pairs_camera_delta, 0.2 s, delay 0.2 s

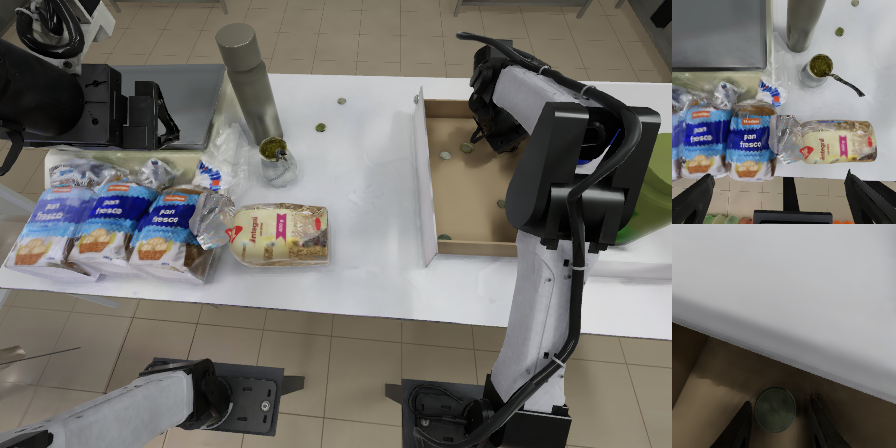R 379 -185 675, 63 17 76, 29 85 -43, 38. L -232 -103 342, 6 -3 100, 100 3 -6, 92. Camera 566, -3 -44 -90

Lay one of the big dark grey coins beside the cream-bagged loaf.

R: position x=-4 y=+3 z=+5 rotation rx=-0.2 ry=-1.8 rz=+0.3 grip=-11 | L: position x=+0 y=+0 z=+0
